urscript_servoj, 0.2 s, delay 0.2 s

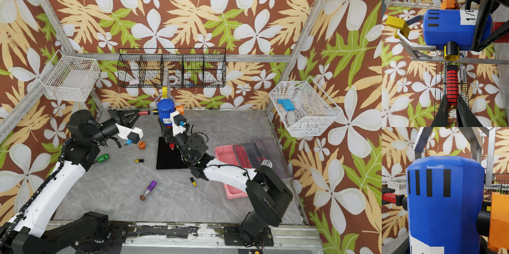R joints 49 90 56 52 13 -4, 353 37 352, 79 55 28, 58 -82 -1, 62. L joints -11 63 60 1 35 89, 338 143 389, 70 -71 -3, -5 -1 -100, 13. Camera -127 -66 871, 64 1 -77, 2 -100 0
servoj([0.8514, 1.5775, 0.9783, 0.9112, 0.2277, -0.0723]) # right
rq_move(88) # right
servoj([-0.1840, 1.0940, 1.0492, 0.0171, 0.6097, 1.5483]) # left
rq_move(220) # left

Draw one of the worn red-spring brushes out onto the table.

servoj([0.8514, 1.5775, 0.9783, 0.9111, 0.2287, -0.0725]) # right
rq_move(119) # right
servoj([-0.1763, 1.1023, 1.0447, 0.0403, 0.6250, 1.5424]) # left
rq_move(227) # left
